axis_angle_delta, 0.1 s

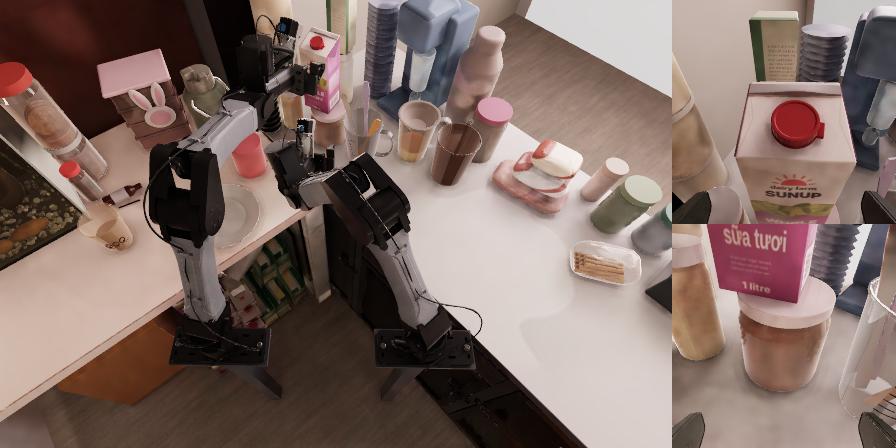R 496 30 85, 93 -25 -28, -24 -97 7, 92. L 582 47 274, 86 -45 -26, -46 -89 1, 91. Camera -190 -46 849, 51 2 -86, 1 -100 -1

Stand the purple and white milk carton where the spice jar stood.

right position: 4.7 0.2 0.7; rotation: 0.05 -0.34 -0.94 14.4
left position: -0.2 -0.3 0.3; rotation: 0.26 -0.34 -0.91 1.6; gripper: 9.2
